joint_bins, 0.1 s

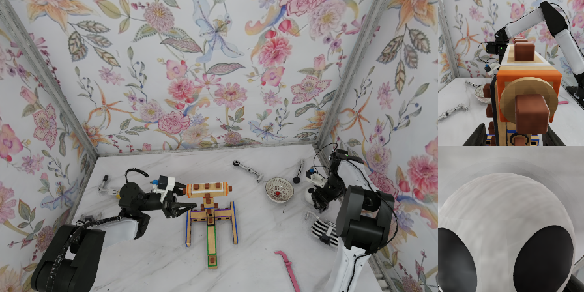R joints -22 124 100 -64 -1 -48, 391 -458 43, 2 -1 -100, 44 -90 1, 81. L joints -15 106 50 68 75 -12, 339 47 223, 0 -100 5, -100 0 0, 54. Camera -60 -28 866, 70 -3 -72, -6 -100 -2

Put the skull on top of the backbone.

128 128 127 129 128 128 221 128 128 128 128 128 128 146
